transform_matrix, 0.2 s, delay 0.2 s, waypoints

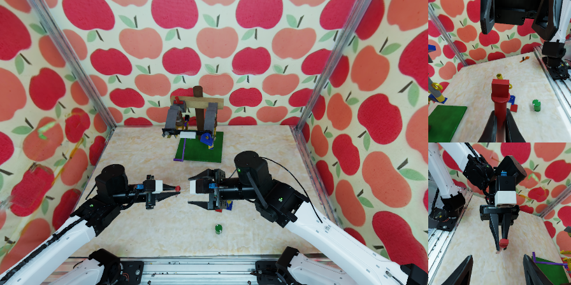R 163 4 325, 11 94 -31, 93 2 37, 59. L 197 72 252, 17 -97 -19, -95 -11 -30, 11. Camera -59 -56 798, 65 0 -76, 0 -100 0
right matrix: -0.351 0.930 0.108 0.163 0.331 0.015 0.944 0.004 0.876 0.366 -0.313 0.325; gripper: 0.059
left matrix: -0.269 -0.948 0.173 0.197 -0.231 -0.111 -0.967 0.072 0.935 -0.300 -0.189 0.252; gripper: 0.011

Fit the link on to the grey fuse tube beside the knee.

right matrix: -0.350 0.931 0.105 0.163 0.330 0.018 0.944 0.003 0.877 0.365 -0.313 0.325; gripper: 0.060
left matrix: -0.357 -0.926 0.126 0.186 -0.174 -0.066 -0.982 0.068 0.918 -0.372 -0.138 0.270; gripper: 0.000
